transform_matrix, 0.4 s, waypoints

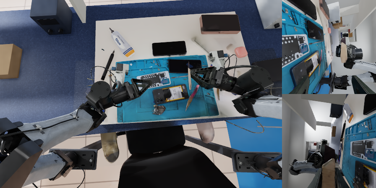R 349 -94 139, 32 95 -5, 9 -9 -99, 22. L 304 84 118, 42 -89 -20, -7 -25 96, 72. Camera 160 100 608, 22 1 -98, 1 -100 -1
right matrix: 0.942 0.093 0.321 0.349 -0.314 -0.086 0.946 -0.094 0.116 -0.992 -0.052 0.139; gripper: 0.022
left matrix: 0.906 -0.074 0.417 0.304 0.387 -0.253 -0.887 0.084 0.171 0.965 -0.201 0.118; gripper: 0.072

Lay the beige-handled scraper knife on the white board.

right matrix: 0.945 -0.001 0.328 0.346 -0.328 0.006 0.945 -0.041 -0.003 -1.000 0.005 0.129; gripper: 0.000
left matrix: 0.934 -0.007 0.357 0.308 0.356 -0.042 -0.933 0.036 0.022 0.999 -0.037 0.127; gripper: 0.079
